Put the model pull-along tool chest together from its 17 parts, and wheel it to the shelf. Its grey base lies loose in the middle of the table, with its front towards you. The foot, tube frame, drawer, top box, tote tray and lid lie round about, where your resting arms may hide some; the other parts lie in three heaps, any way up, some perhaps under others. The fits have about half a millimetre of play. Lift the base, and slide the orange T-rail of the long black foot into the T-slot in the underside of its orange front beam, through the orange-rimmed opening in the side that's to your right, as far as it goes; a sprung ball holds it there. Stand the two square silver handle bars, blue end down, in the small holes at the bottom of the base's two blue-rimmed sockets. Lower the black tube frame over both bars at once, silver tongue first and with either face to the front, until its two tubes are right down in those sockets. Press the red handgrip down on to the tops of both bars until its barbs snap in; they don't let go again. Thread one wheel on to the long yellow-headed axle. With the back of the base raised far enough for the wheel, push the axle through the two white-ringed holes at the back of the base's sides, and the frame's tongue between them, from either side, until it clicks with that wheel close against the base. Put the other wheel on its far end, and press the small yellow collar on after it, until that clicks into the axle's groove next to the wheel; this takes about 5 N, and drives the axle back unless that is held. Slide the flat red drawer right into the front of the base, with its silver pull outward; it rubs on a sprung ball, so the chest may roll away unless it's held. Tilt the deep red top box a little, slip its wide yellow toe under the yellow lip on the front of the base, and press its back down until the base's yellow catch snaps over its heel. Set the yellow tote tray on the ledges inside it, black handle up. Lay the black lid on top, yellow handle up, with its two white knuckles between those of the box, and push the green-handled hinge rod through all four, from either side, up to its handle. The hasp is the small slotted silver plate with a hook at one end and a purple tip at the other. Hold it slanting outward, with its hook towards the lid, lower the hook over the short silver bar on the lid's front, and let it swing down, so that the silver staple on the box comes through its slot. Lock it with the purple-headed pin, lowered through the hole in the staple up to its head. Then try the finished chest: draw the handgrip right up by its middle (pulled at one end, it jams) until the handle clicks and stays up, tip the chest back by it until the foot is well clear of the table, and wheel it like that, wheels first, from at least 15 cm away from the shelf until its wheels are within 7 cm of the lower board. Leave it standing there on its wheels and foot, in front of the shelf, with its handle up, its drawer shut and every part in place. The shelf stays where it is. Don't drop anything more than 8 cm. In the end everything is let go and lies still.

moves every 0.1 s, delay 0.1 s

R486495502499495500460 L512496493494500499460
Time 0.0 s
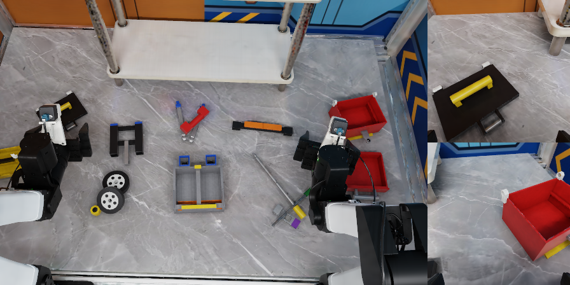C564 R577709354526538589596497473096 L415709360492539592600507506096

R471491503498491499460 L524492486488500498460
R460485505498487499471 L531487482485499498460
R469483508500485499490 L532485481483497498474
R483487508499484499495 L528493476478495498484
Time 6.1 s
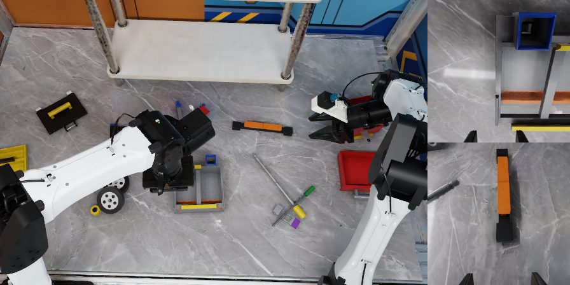C564 R567713363422562508512502599048 L483703317501600501600499506032

R500499502
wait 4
R490506503 L500513500
R481512505 L500524500500501501500
R478515504501499499500 L500527500
R477515503 L502526501
R482513504 L503521503
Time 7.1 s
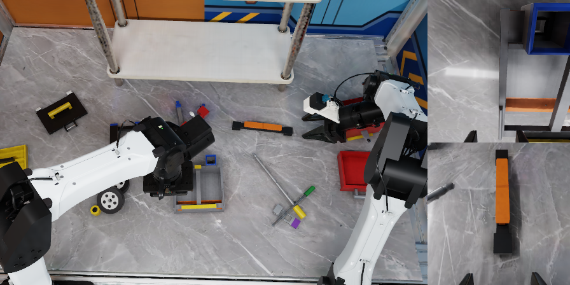C564 R562716364422563507510501599048 L482709316499600500600501505032

R487511504 L503518504
R490509503 L502514504
R491507502 L502512503
R491507500 L501511502
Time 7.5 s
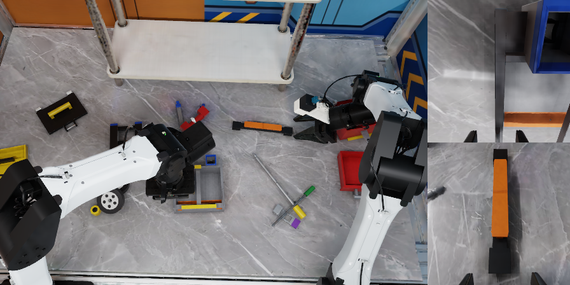C564 R558720365423563508510500599048 L483714316500600501600500505032

R490507499 L500512502
R490508499 L499512501
R490507500 L499513501
R492506500 L499510501
